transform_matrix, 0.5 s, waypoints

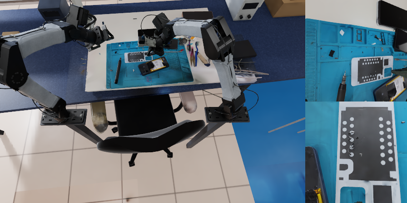R 358 -18 28, -5 58 -82, 99 11 1, 0. L 349 200 145, 46 -46 -76, 7 -84 54, 92. Camera -281 -17 815, 40 -2 -91, -2 -100 1
right matrix: -0.094 0.994 -0.049 0.358 0.810 0.106 0.576 -0.018 0.578 0.014 -0.816 0.028; gripper: 0.000
left matrix: 0.884 0.072 0.462 0.349 0.306 -0.836 -0.456 0.200 0.354 0.544 -0.761 0.145; gripper: 0.092

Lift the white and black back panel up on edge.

right matrix: -0.093 0.993 -0.067 0.353 0.818 0.115 0.563 -0.013 0.567 -0.002 -0.824 0.007
left matrix: 0.884 0.072 0.463 0.348 0.307 -0.836 -0.455 0.200 0.354 0.544 -0.760 0.145
